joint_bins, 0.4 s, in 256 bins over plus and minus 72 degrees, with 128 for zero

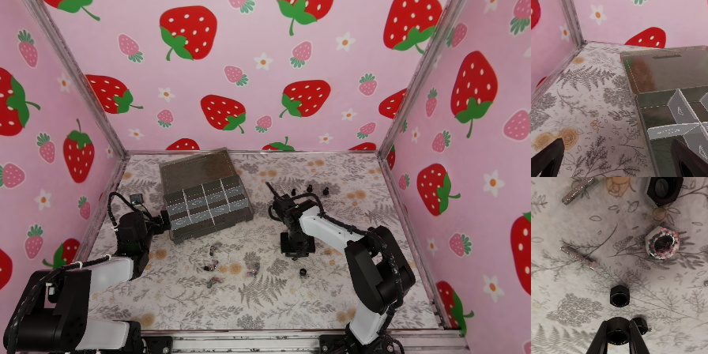R joints 31 101 66 -56 0 31, 257 -152 47, -1 -1 -100, -1 -100 1, 20. L joints -1 83 24 35 -13 -4, 383 332 105, 90 20 -39, 21 -98 -2, 95. Camera -106 -53 892, 63 -1 -78, -1 -100 0

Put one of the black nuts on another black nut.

128 128 128 128 128 128 26 128 128 128 128 128 128 255
